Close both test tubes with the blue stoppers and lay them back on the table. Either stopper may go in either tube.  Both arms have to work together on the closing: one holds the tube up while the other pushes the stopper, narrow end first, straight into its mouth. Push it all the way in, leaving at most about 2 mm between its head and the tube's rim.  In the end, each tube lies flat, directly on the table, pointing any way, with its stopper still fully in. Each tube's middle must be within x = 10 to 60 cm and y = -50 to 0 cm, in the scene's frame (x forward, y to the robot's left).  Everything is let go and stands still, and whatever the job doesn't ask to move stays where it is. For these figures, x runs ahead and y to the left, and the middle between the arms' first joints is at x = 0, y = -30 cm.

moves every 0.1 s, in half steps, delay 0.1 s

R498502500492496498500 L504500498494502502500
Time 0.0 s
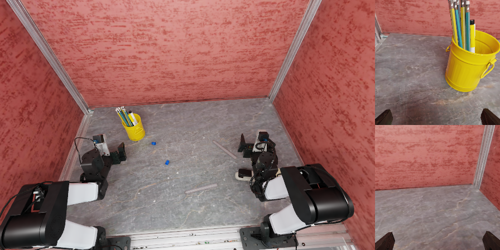C552 R569667367507507600600500493093 L411679364493533594599494509093

R496504500484492495500 L510502497490504501500
R490504501473488490500 L520500495482508503500
R488504503465482486500 L528490498478510505500
R482520505455480481500 L542488497474514506500
R480540499445478479500 L549498491469514508500
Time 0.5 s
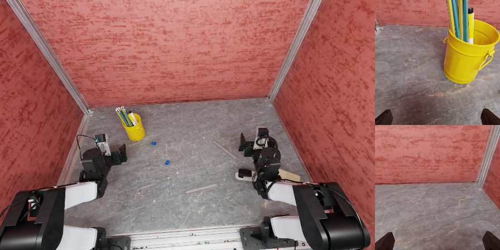C552 R568664368501516599600495499093 L415678363497542591600496506093

R474556494439476478492 L555512481463514508492
R473556490439476478492 L558518476461512508492
R471552488441476480487 L562516472461510510486
R469548488443476480491 L562512472463510510490
R467544486445474481485 L564510472465508508485
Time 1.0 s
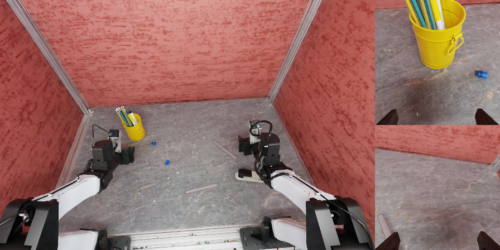C552 R564669369494547588598486515077 L428681360504560580600501494077

R463548486445474481489 L564510470465506508490
R461552484443472480484 L566512470465506508484
R461550482443474480489 L568516468463506508489
R461546482445474481485 L566522468461504508485
R461544480447474481490 L564524466461504510490
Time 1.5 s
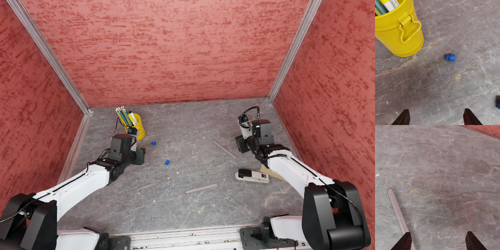C552 R557676370489575565592483535050 L446682356509576564599502483050

R465544478447474481488 L562524468461504510488
R469542476447474481493 L560524468461504510492
R471540476447476481493 L556524467461504510493
R474538474447476481500 L554522467463504510500
R476538472447476481500 L548522467463506510500
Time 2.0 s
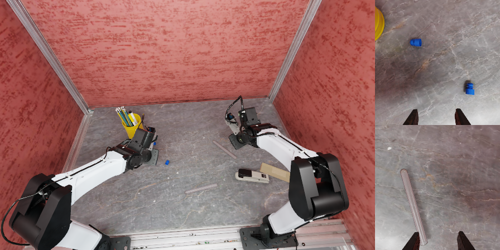C552 R550683371490591539584487552038 L460685352509588546597503476038

R482536469449476481500 L542522469465506508500
R490530469457480483500 L528518472470504506500
R494526468461482486500 L522518473472504506500
R496522470463484486500 L520516475474506506500
R494520474465484486500 L521516477476506507500
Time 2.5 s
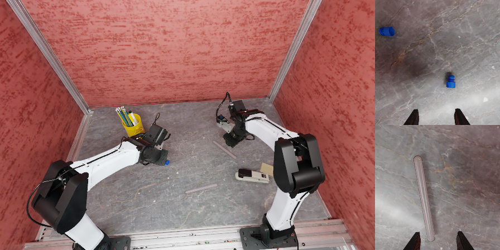C552 R548687370494598519578493562038 L466688350508594533596502472038

R496516474471486488500 L515514479480504505500
R498518472473488490500 L511514479482504505500
R500518472475488490500 L509514483482504503500
R497520478477488491500 L511516485484504503500
R497520478477488491500 L513518485484504503500
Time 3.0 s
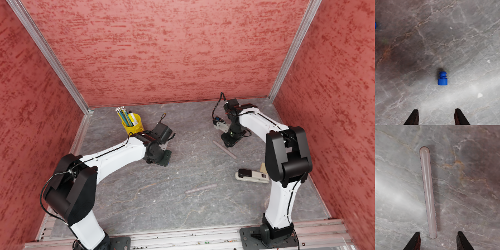C552 R547690369498600507575497567038 L469690349508597525595500469038

R497514480480490493500 L509514487486504503500
R499508480484492493500 L507508488490504503500
R501504482488494495500 L503502490492502503500
R501504482490496495500 L503500490494502502500
R499504484490496495500 L503500490494502502500
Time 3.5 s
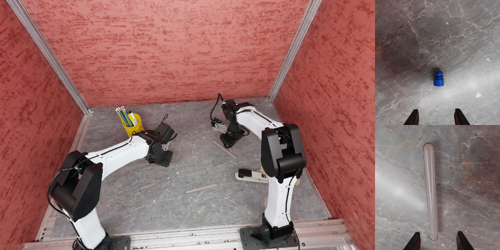C552 R547692369500600503573499568038 L470692348507597521595500468038

R499504484492496496500 L503502490494502502500
R499504486492496498500 L502502492496502504500
R499504486492496498500 L502502492
R501504486492496498500 L500502492
R501504486492496498500 L500502492
R499504486492496498500 L500502492
R499504486492496498500 L500502492
R499504486492496498500 L498502494
R499504486492496498500 L498502494
R499504486492496498500 L498502494
R499504486492496498500 L498502494
R501502490494498498500 L498502494
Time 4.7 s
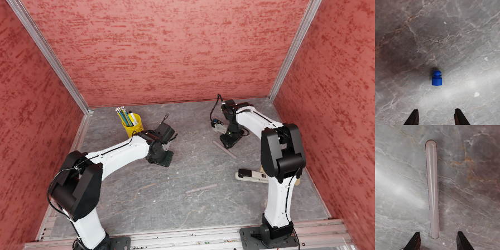C552 R546692368500600501572499569038 L470692347507598521595500468038

R500500494 L498502494
L500502496
hold
hold
hold
hold
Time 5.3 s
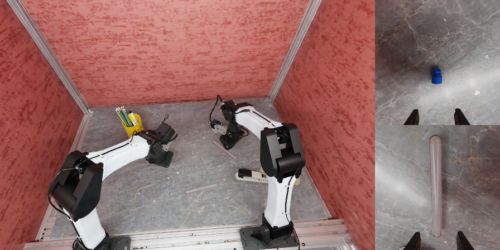C552 R546692367501600499572500570038 L470692347507598519595500468038

hold
hold
hold
hold
hold
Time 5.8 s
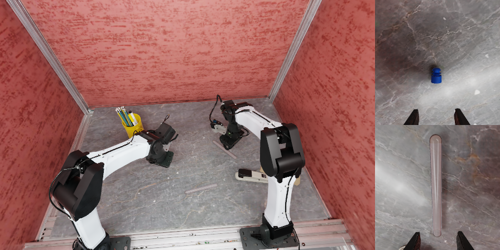C552 R546692367501600499572500570038 L470692347506598519595501468038

R498512500 L503510510
R496524502 L507522518504500500500
R496540500 L509536523
R496548498 L509540521
R498546496 L507536518
R500540500 L503532512
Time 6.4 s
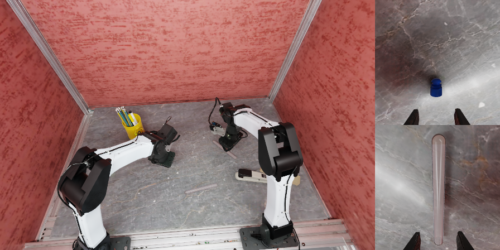C552 R546698366502600498571501570038 L471698350505598520595501468038

R500534502 L500528506
R500530502 L498528500
R500528498 L496528498
R500528498 L494530498
R500528496 L494530496
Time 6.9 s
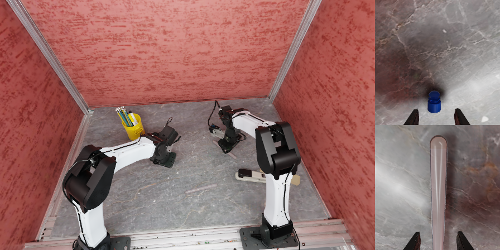C552 R546702367501600499571500571038 L472701351506598521595501468038

R502528496 L494528496
R502522496 L494522496
R502516496 L494516498
R502512496 L494512496
R502510494 L494512496
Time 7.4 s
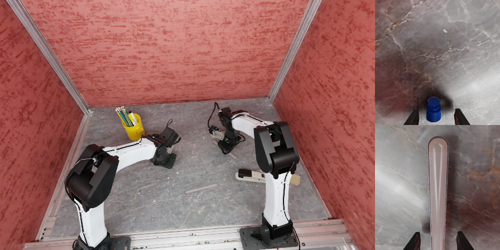C552 R545703367501600499571500571038 L472703351506598521595501468038

R502510492 L492512494
R502508494 L492512494
R500506496 L492512494
R500506496 L492512494
R502506496 L492512494
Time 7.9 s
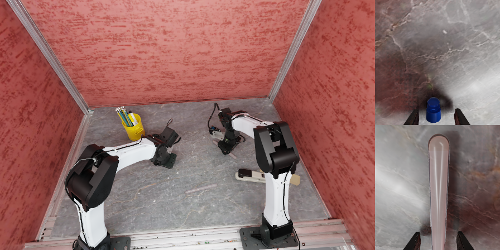C552 R546704367501600499571500570038 L472703351506598521595501468038

R502506496 L494510494
R502506496 L496506498
R502506496
R502506494
R502506494
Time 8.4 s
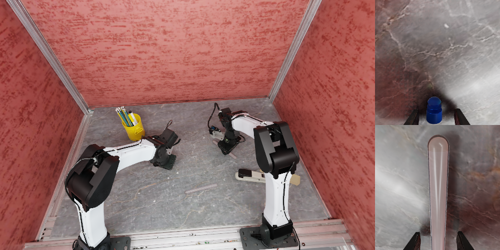C552 R546704367501600499571500570038 L472704350506598521595501467038

R500504496
hold
hold
hold
R500502500500500500481 L500500500500500500481
R500502500500500500481 L500500500500500500481
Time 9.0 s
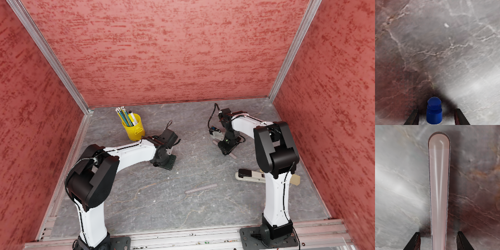C552 R546704367501600499571500570029 L472704350506598521594501467029

R500502500500500500471 L500500500500500500471
R500502500500500500480 L500500500500500500480
R500502500500500500487 L500502500500500500487
R500502500500500500487 L500502500500500500487
R492486496496506500487 L502484494497498492487
R484472493494514500490 L503468490493494486490
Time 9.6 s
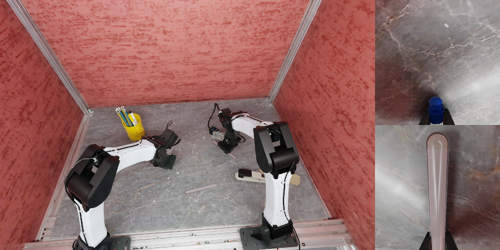C552 R545704367501600498572500569014 L472704350506598521595501467014

R465458486488528501490 L506452474486490473490
R447450477484536503490 L508436462480486463490
R432452464482542503490 L513424451481482457490
R425460451478544505490 L517422445481482455490
R439470452478538503490 L519438449482486463490
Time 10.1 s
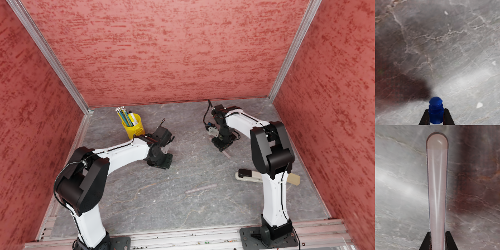C552 R535698364500600493582504556014 L471698345521597513595483475014

R439472454480538503490 L519446447482486463490
R435472456480540503490 L517448445482486463490
R432472458482538503490 L515448445482486465490
R423474455482536505490 L519440449484486463490
R423474453482536505490 L523440449484486461490
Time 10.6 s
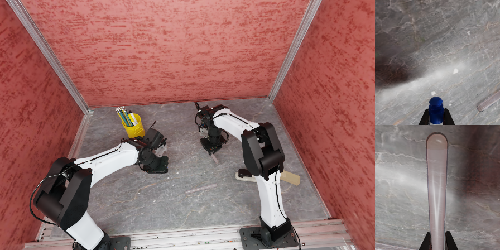C552 R520694357496599484592509537014 L473691334538592505592463486014

R427476455482536503490 L519446445484486463490
R423476455484536503490 L521446447484484461490
R421478455482538503490 L523446449485484459490
R426478457482536503490 L523448455486486461490
R424478457482538503490 L525448457487486459490
